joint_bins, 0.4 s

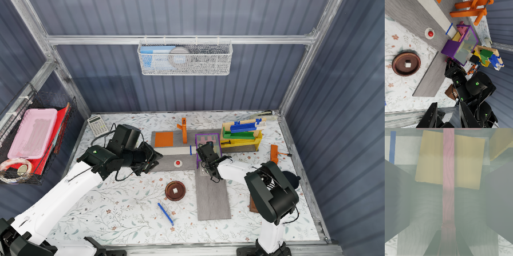R joints 32 106 59 -17 15 26, 365 -127 38, 50 1 -87, 3 -100 1, 14. L joints -32 79 76 -49 13 -77, 285 81 258, 40 -52 -75, 51 -55 66, 25. Camera -113 -45 925, 63 0 -78, -2 -100 -1

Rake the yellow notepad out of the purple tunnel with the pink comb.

137 108 103 133 136 137 37 128 128 128 128 128 128 74
